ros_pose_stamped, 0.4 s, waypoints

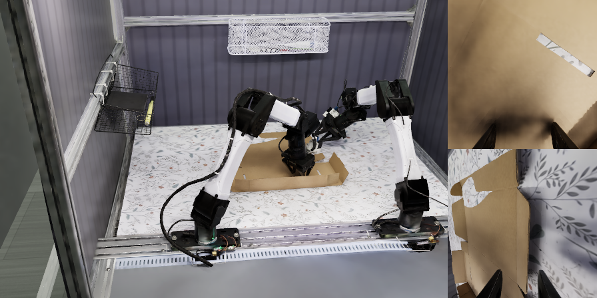R 512 -168 49, 24 68 -69, 1 -71 -70, 36. L 306 -44 16, 13 -18 -97, -81 -58 0, 53. Camera -997 331 889, 86 -7 -50, -8 -100 0
right_pose: {position: {x: 0.5118, y: -0.1685, z: 0.0492}, orientation: {x: -0.918, y: 0.043, z: -0.115, w: 0.376}}
right_gripper: {position: 0.0363}
left_pose: {position: {x: 0.3062, y: -0.0439, z: 0.0158}, orientation: {x: 0.883, y: -0.455, z: 0.101, w: 0.050}}
left_gripper: {position: 0.0530}

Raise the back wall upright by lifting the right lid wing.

right_pose: {position: {x: 0.5162, y: -0.1459, z: 0.0243}, orientation: {x: -0.918, y: 0.045, z: -0.106, w: 0.379}}
right_gripper: {position: 0.0309}
left_pose: {position: {x: 0.3000, y: -0.0377, z: 0.0059}, orientation: {x: 0.885, y: -0.456, z: 0.084, w: 0.043}}
left_gripper: {position: 0.0540}
